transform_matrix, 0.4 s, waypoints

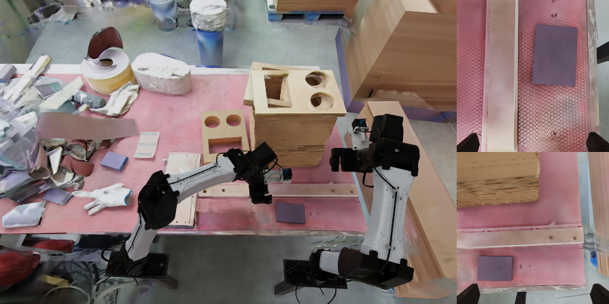R 276 -360 285, 46 -2 -89, 0 -100 2, 95. L 250 -137 112, 1 -50 -87, -100 -5 1, 90. Camera -137 -6 954, 54 2 -84, 5 -100 1
right matrix: 0.890 -0.002 0.456 0.276 0.006 -1.000 -0.017 -0.360 0.456 0.018 -0.890 0.285; gripper: 0.095
left matrix: 0.051 -0.999 0.014 0.250 -0.866 -0.051 -0.498 -0.137 0.498 0.013 -0.867 0.112; gripper: 0.090

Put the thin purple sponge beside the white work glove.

left matrix: 0.000 -1.000 -0.010 0.224 -0.860 0.005 -0.510 -0.193 0.510 0.008 -0.860 0.094; gripper: 0.091
